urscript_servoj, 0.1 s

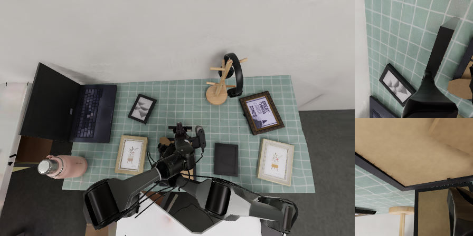R joints 75 137 -97 -47 65 -60, 258 91 45, 61 -23 -76, 35 94 -1, 0. L joints -59 101 -63 42 55 -3, 290 69 146, 51 16 -84, -84 -13 -53, 48. Camera 153 8 893, 27 10 -96, 4 -100 -9
servoj([1.3026, 2.3876, -1.6958, -0.8129, 1.1260, -1.0529]) # right
rq_move(255) # right
servoj([-1.0233, 1.7710, -1.0997, 0.7382, 0.9564, -0.0504]) # left
rq_move(132) # left

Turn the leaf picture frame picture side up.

servoj([1.3030, 2.3885, -1.6970, -0.8097, 1.1286, -1.0522]) # right
servoj([-1.0128, 1.7889, -1.0954, 0.7308, 0.9113, -0.0415]) # left
rq_move(134) # left
